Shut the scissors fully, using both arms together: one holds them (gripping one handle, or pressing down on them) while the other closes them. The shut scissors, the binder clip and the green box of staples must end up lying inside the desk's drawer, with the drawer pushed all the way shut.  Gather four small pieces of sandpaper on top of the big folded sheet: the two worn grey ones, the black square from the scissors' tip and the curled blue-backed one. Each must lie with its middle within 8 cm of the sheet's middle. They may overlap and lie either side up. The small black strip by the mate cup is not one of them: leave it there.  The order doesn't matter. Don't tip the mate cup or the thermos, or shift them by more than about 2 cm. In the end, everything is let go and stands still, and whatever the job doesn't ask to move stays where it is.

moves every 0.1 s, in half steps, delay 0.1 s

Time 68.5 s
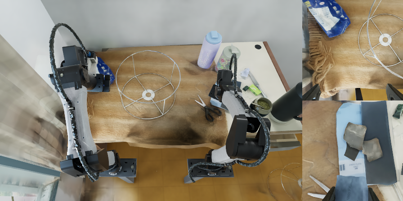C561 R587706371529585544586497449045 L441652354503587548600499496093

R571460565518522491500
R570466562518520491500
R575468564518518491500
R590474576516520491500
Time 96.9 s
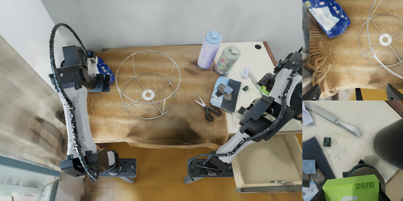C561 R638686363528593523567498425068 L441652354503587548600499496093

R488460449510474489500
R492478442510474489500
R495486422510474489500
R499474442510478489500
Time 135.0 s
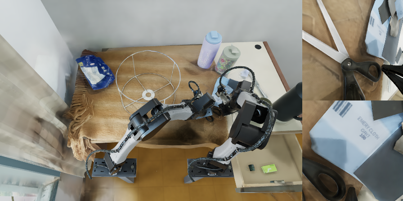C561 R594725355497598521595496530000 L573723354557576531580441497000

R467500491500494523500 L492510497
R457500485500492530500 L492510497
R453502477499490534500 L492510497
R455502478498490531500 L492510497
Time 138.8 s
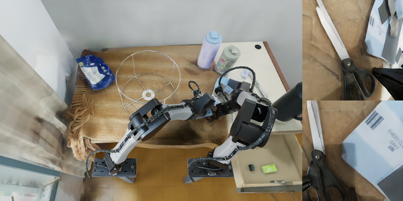C561 R586726355479595522593512534000 L573723354557576531580440497000

R475500468497498509500 L492510497
R473502467495498509500 L492510497
R473502467495498509500 L492510497
R475502468493498508500 L492508497
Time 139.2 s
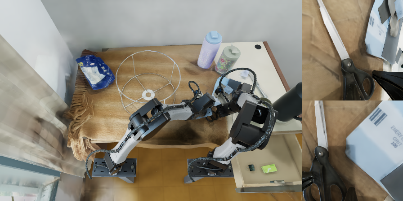C561 R586725354478595524593513534000 L573723354557576531580440497000

R483502477494500504500 L492510497
R486502485493500502500 L492508497
R491500489494502500500 L492510497
R494500494494502500500 L492510497
R498500499494502498500 L492510497
R501500503493502496500 L492510497
R506500508494502492500 L492510497
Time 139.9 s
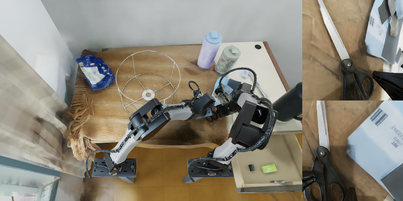C561 R585725354478595523593513535000 L573723354557576531580440497000

R508500507496504492500 L492510497
R508502503496504492500 L492508497
R507504498496504494500 L492508497
R505504498498504495500 L492510497
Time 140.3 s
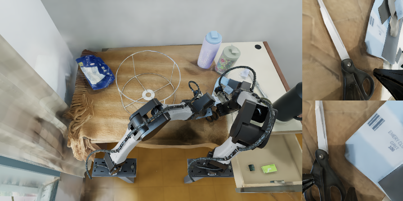C561 R586725355479595523593512535000 L573723354557576531580440497000

R504502499498502495500 L492510497
R504502499498502495500 L492508497
L492508497
L492510497
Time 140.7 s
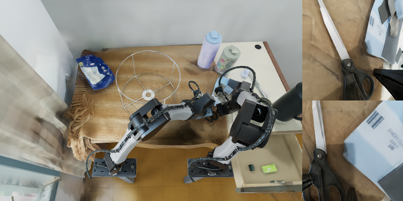C561 R586725355480595522593512534000 L573723354557576531580440497000

L492508497
L492510497
L492510497
L492508497
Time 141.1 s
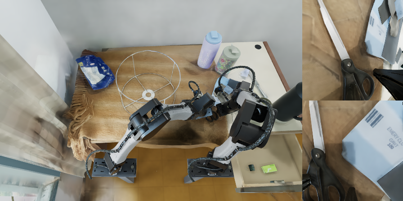C561 R586725355481596521594511533000 L573723354557576531580440497000

L496496499
L500484500
L498454499
L497426497
L500426500
R496482501500500500514 L484416486
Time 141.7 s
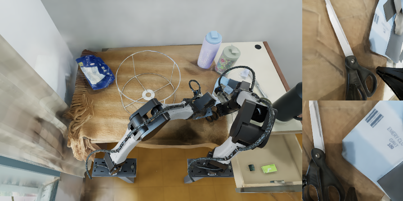C561 R586725355481596521594511533000 L570723352552580528584446499000

R491464501500500500505 L474402476505498491500
R487450500 L470384471509498486500
R482454492494502494531 L472380471510496482540
R479466480486502487537 L468394470510496482540
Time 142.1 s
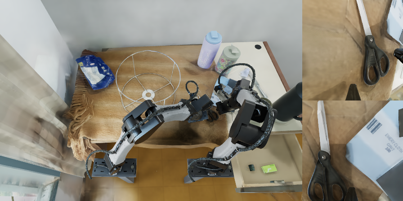C561 R585722356481596521593511534000 L562722346546585524588452501000

R476480473477504481520 L462412468508494484540
R479488468473506480538 L460422467507494486540
R483490464472508478537 L462422468507494486540
R487492464474508476519 L466420469508494484527
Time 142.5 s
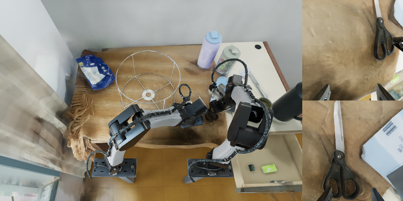C561 R580719355487598513593507535055 L552716337544587523589454502066

R489498464477508480514 L464422469508492484511
R494506468482508483514 L463426466507492486500
R497508472486508487507 L461430465507492486500
R500508477488506492500 L459432467505492487500
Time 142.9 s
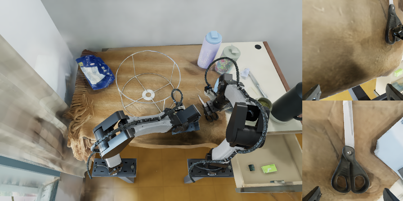C561 R577719352498600503594501534087 L540712327541588522590457503093

R501508477491506495500 L454436467504492489500
R503508480491504497500 L456438468504490489500
R503506480492504497500 L455442470504490489500
R503506480492502499500 L459444473502490488500
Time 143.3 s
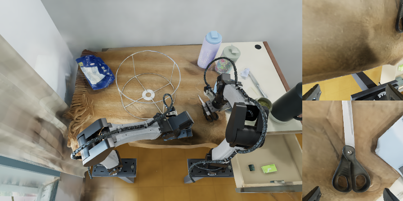C561 R577719351500600502595499532087 L529709319539590521591460505093

R500508481492502499500 L465448479502490488500
R500506483494500500500 L474450485502490488500
R501506485 L487456494505492487500
R499506489 L494458498505492487500
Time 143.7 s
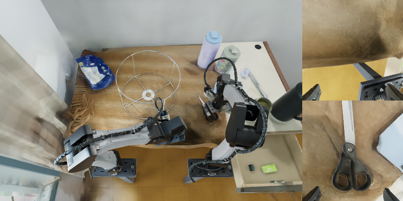C561 R577719350500600500595500531087 L521707313536591520592462509093

R500502494 L498458499505494485500
L502456501506494483500
L504456501506494483500
L508456503508494484500
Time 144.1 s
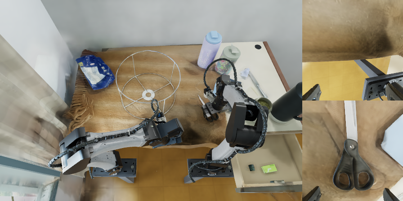C561 R576720349500600499595500531087 L516706310534592519593463510093

L508458503508494484500
L507458504508494484500
L508458507506494483500
L516460510507496481500
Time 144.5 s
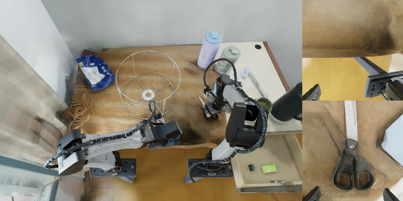C561 R576720349500600499595500531087 L514705309533592519593464511093

L520462511507496481500
L521462512507496481500
L525460513507496481500
L525458513507496481500
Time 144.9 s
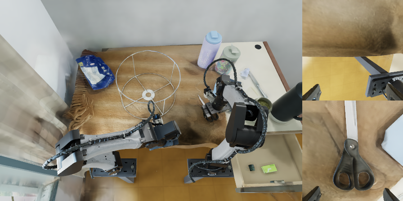C561 R576720349500600499595500531087 L513706308533593519593465512093

L525458513509496480500
L525460513508498482500
L523468512507498486500
L520478509503498491500
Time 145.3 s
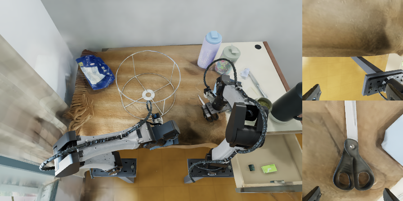C561 R576720349500600499595500531087 L514703309537591521591460512093

L513488506502500494500
L505496504
hold
hold
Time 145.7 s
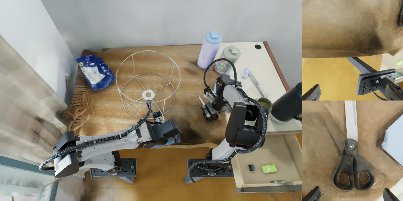C561 R576720349500600499595500532087 L516700310540589522589457512093

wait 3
R504506499
R508512496500496500500
R507522498
R506526502
R506522506
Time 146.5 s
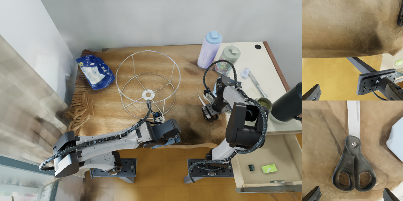C561 R577721347500600498594501533087 L516700310540589522589457512093

R506524508
R506524508
R504528506
R502530505
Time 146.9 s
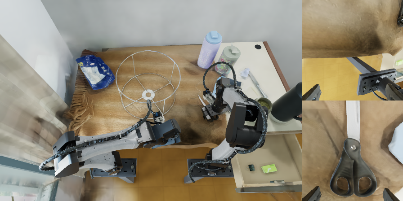C561 R577723348500600500594500534087 L516700310540589522589457511093

R503532503
R503526503498502499495
R503522503498502499495
R502518505498502499494
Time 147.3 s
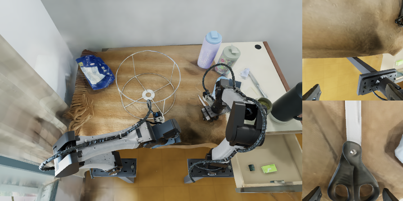C561 R577726348500600500594500534084 L516700310540589522589457511093

R503516503497502501494
R504516501496502501494
R502516501496502501494
R502514501496502501494
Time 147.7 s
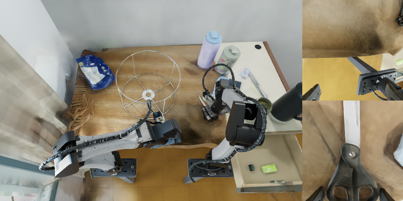C561 R577726348500600500594499534076 L516701310540589522589457511093

R504514501498502499494
R504514501498502499494
R502514501498502499494
R502514501498502499494
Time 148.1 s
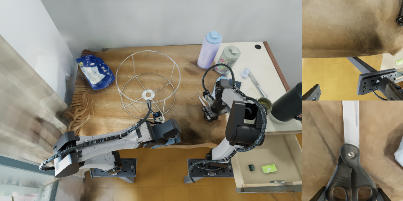C561 R577726348500600500594500534069 L516701310540589522589457511093

R502514501498502499495
R502482501498502499495
R499448502498502499507
R504422495498504499500
R507400492500506500500
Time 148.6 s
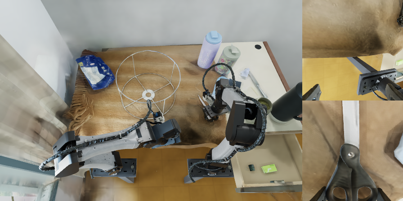C561 R577724348500600499594500534069 L516701310540589522590457511093

R514402473500522500500
R519414456497538501500
R525434433496546501500
R530444424496548501500
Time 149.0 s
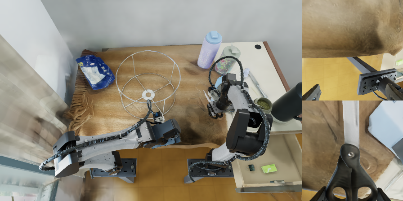C561 R579713346501600501596499527069 L516701310540589522590457511093

R529456429497542501500
R524472430497544501500
R519484433497546503500
R522488429497552501500
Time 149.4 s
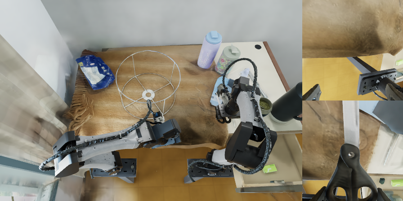C561 R585706336501600501600499502069 L516701310540589522590457511093

R525488428500554500500
R528492425500556500500
R530494424500556500500
R532500424500556500500
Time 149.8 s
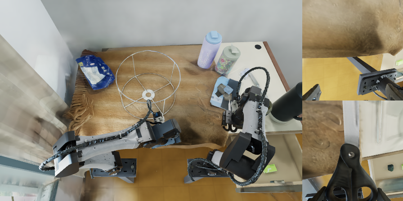C561 R591706324501600501597499474069 L516701310540589522590457511093

R534504427501554498500
R536508432501552498500
R538510439503550499500
R547520449503550499500
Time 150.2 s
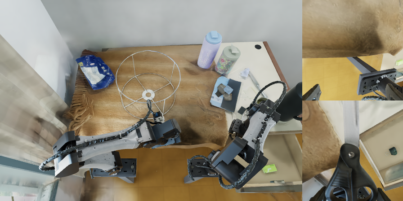C561 R597707312501600500584499446069 L516701310540589522590457511093

R556528454503548497500
R547522474503534497500
R552532484503528497500
R560540491503528497500
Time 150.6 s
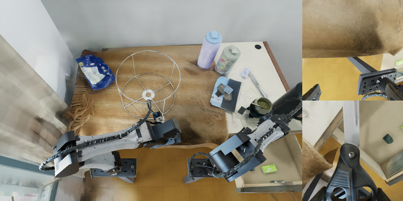C561 R604712304500600499569499428069 L516701310540589522590457511093

R568550487503532499500
R572556493503536497500
R574560500504536495500
R573560504503536492500
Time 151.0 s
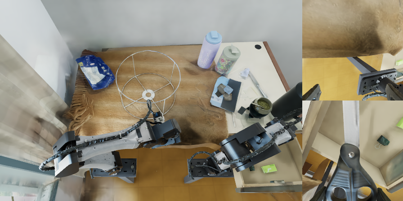C561 R612721301497600498557500418069 L516701310540589522590457511093

R566564504503532492500
R564568505503528492500
R559568506503524491500
R547574506503518491500
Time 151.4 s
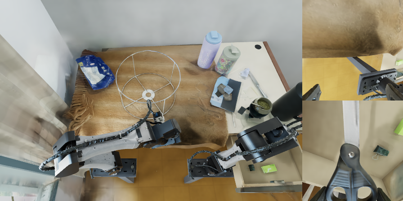C561 R619731300496600497545500411069 L516701310540589522590457511093

R536572506503512491500
R528568505503508491500
R527558507503506491500
R527538507503504491500
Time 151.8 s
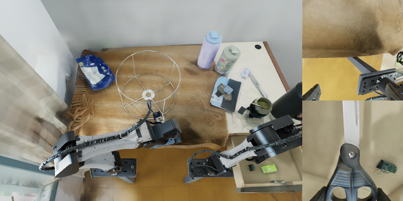C561 R622743300495600497540499409069 L516701310540589522590457511093

R523530506503504492500
R520526505502504494500
R512528502
R508524501
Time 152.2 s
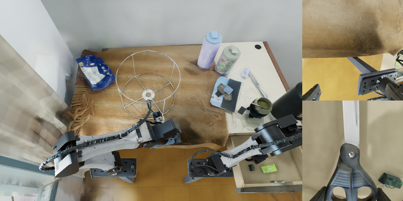C561 R624750301498600498540499408069 L516701310540589522590457511093

R506522500
R506520500
R506520500
R504520499
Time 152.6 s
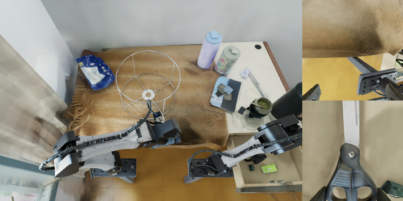C561 R624753301498600498540499408069 L516701310540589522590457511093

R504514499503504499514
R504508499503504499512
R504504499503504499507
R502504501
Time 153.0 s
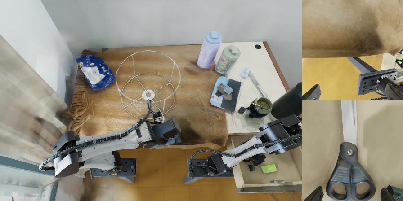C561 R625755301499600499540499408081 L516701310540589522590457511093

hold
hold
hold
hold
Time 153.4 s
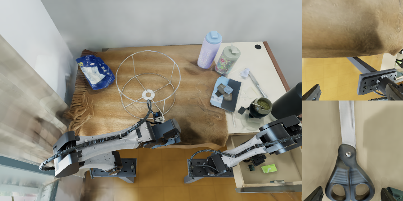C561 R625755301500600499539499408081 L516701310540589522590457511093

hold
hold
R499470502
R499442502
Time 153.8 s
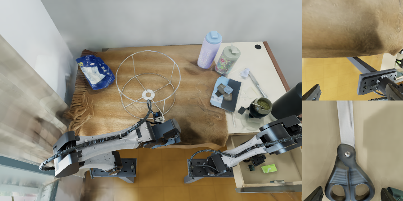C561 R625755300499600499538499408081 L516701310540589522590457511093

R501400503500500500460
R507368504501500498460
R510354491501498498460
R498358476499498504460
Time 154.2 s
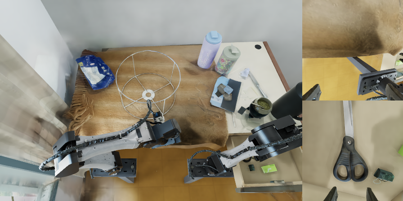C561 R626745301501600499538499407042 L516701310540589522590457511093

R489396446503504510468
R487428428510508514491
R488454424514508515500
R496466427516504510500
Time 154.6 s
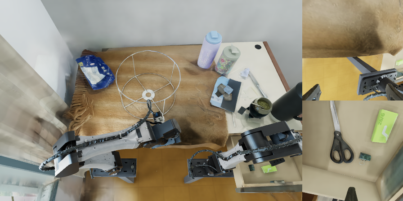C561 R629727291500600502529502404000 L516701310540589522590457511093

R508474433518500504500
R513482432518500502500
R515488431518500502500
R518490430520500503500
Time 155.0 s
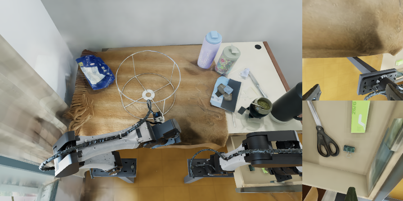C561 R629725278497600510520510402000 L516701310540589522590457511093

R517488432518500502500
R520488431519500500500
R517488432521500501500
R515488433521500501500
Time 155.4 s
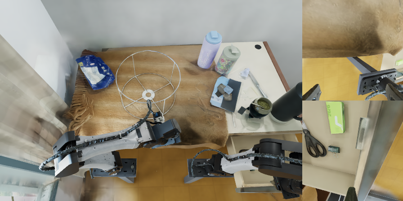C561 R633726263497598518512518402000 L516701310540589522590457511093

R515490433521502501500
R512492434523502501500
R513494437522504503500
R509518463518500502500
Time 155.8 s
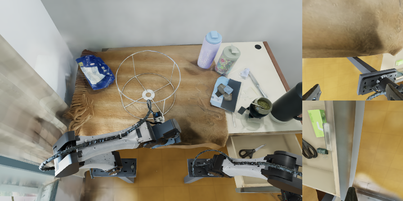C561 R635727251498597525506525403000 L516701310540589522590457511093

R501534490516496501500
R499542510513494500500
R505538510509494499500
R506532515506496496500
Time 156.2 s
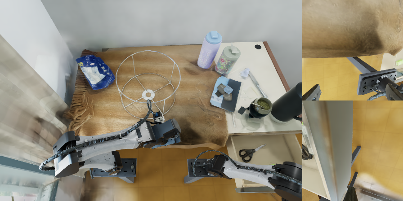C561 R636732245496595531502531405000 L516701310540589522590457511093

R507526517504496495500
R505522521504496495500
R507518517503496497500
R506516519503496497500
